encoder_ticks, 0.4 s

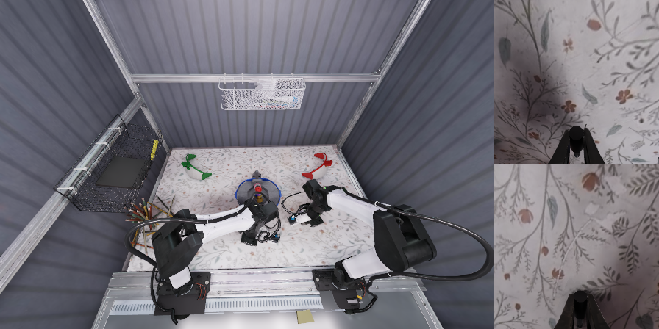R joints 15 91 48 -49 -10 -91, 223 -213 13, -7 17 -98, 96 29 -2, 12. L joints -60 102 68 -58 1 45, 155 42 39, -1 3 -100, -97 25 2, 11. Camera -59 56 792, 64 -1 -77, -2 -100 -1
2213,3081,2600,1487,1936,1009,12,1369,3210,2825,1387,2055,2561,11

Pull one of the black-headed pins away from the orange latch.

2206,3081,2594,1490,1935,998,0,1359,3243,2827,1439,2053,2600,0
